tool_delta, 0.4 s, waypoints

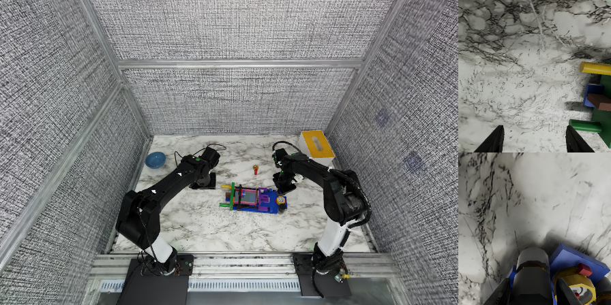R 248 842 455, 1 100 1, 36 1 -93, 42. L -114 764 437, -1 97 25, 100 1 1, 54. Camera 897, -1 77 64, 100 1 0

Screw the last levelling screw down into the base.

R501498500501500492496 L500500500500500500501
